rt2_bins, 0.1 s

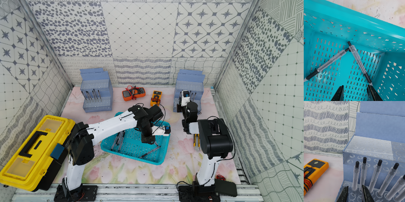R 511 -264 141, 98 10 -17, 11 -99 6, 18. L 235 -68 117, -6 -24 -97, -100 -5 8, 33. Camera -115 -67 888, 63 0 -78, 0 -100 1

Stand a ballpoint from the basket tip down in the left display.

0 128 128 128 128 128 128 207 133 128 128 128 122 114 164
